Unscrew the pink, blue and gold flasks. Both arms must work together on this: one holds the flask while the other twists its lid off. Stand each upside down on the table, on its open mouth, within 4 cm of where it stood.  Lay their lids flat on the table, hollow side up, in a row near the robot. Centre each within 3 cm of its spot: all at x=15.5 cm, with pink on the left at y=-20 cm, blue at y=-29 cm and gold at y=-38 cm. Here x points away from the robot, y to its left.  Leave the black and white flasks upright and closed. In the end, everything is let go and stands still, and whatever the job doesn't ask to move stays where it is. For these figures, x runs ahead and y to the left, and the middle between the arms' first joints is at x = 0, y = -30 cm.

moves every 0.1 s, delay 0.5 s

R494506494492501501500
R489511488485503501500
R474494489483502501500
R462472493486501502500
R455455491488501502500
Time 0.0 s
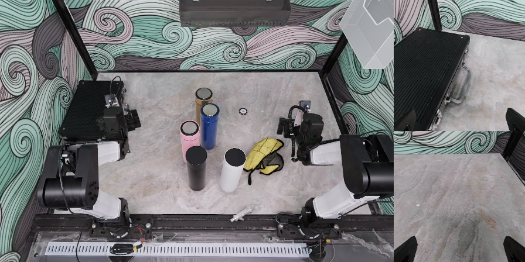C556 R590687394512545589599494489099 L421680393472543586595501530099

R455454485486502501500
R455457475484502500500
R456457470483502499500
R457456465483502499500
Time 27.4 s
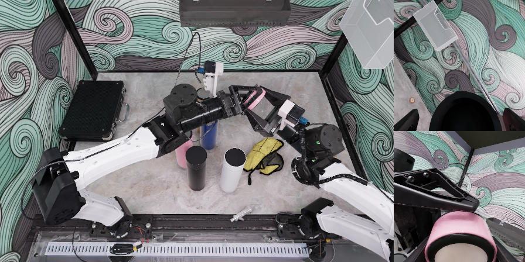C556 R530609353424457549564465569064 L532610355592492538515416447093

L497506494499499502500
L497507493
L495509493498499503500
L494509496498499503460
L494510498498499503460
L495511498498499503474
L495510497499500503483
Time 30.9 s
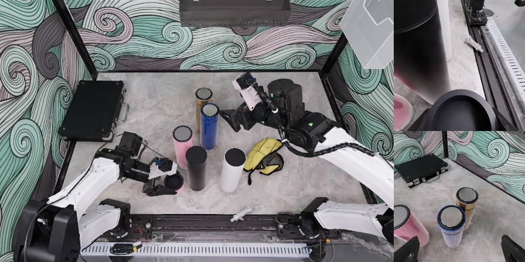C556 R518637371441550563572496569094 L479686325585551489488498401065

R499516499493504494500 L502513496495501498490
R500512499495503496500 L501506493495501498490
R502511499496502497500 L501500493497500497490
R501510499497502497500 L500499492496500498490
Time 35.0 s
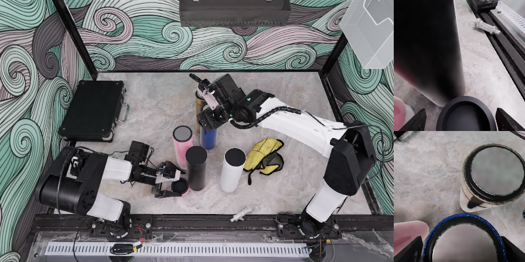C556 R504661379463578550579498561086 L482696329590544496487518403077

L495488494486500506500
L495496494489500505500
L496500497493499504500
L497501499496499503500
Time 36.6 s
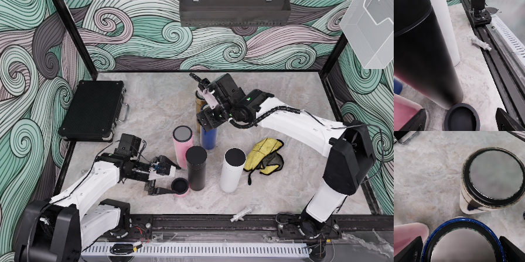C556 R504662380462578551579498561086 L479682327588547496487516402077

R500500500500500500461 L500490496489493496500
R500499500500500500479 L500480494483489492500
R499499500500500500484 L501471492479486488500
R503494497498500498484 L501463491477485484500
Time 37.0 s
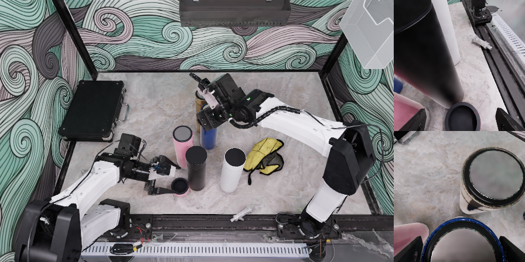C556 R504662380462578551579498561086 L479682327588547497487516402077

R506488494496500496484 L502459491476485482500
R506471489495502501490 L501457493475486482500
R505455487496503507490 L502456496475488482500
R511435487499508518490 L501454501476490482500
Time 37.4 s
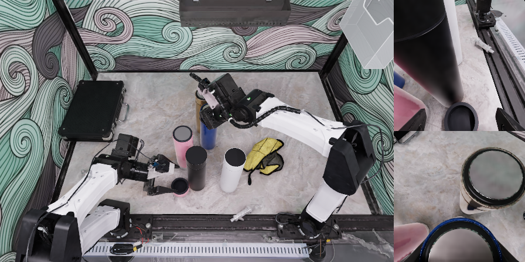C556 R504662380462578551579498561064 L478678327590544502498508400077

R519418486503511527490 L501452505479491483500
R528406486507514535490 L500449509482491483500
R532403487511516539490 L499448511484492484500
R529417489511515540490 L498447516485492485500
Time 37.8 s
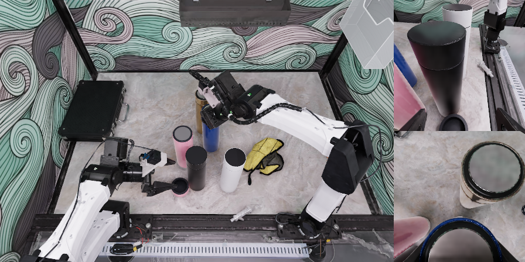C556 R506658378465582546580500561064 L478666326594531512515492402077

R522430492511513540490 L497447519485493486500
R513438497511511540490 L497448522485494486500
R509437499512510542490 L496450525485494486500
R505433500515508545490 L496451528485494486500
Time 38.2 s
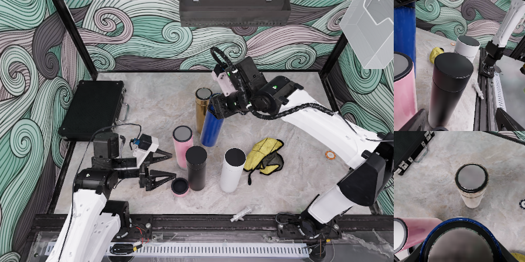C556 R515636374452569554585520549064 L478653328596520519524469408077

R504430500517507548490 L495450529486494486500
R503431499517506550490 L494450532487494485500
R502431497517504552490 L493450533488494485500
R502435494517502553490 L492450535488494485518
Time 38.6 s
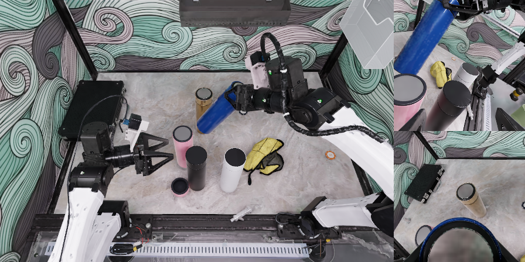C556 R523624371443550565582544538064 L476639335596512526528450418077

R504437490517501554490 L491449535489494485518
R505442484517500553490 L490452535490494485509
R507445480516499552490 L490456534491494485500
R508451477515498546490 L490462529493494486500
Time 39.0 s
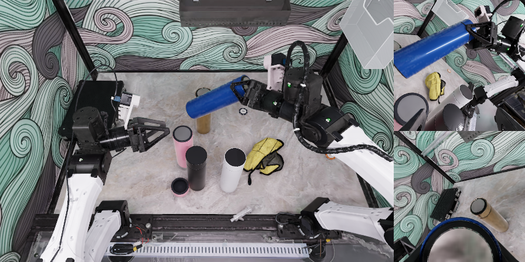C556 R525618372437524573565569533064 L474627346595504532526432432077

R510456478513498541490 L491465525496495488500
R511459481512499533490 L493472518499496491500
R510465484511500525490 L495478513501497494500
R510465487510500519490 L497483506503497496500
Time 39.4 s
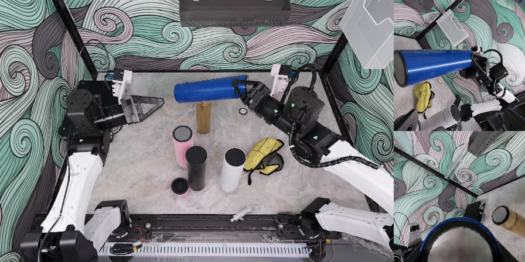C556 R524618371435498576536587533064 L472617358593497536518417447094

R510468490510501515490 L498486503505498497500
R509470491509501512490 L498488501505498498500
R509472492508501511490 L498490501505498499500
R508475492508501510490 L499491500505498499500
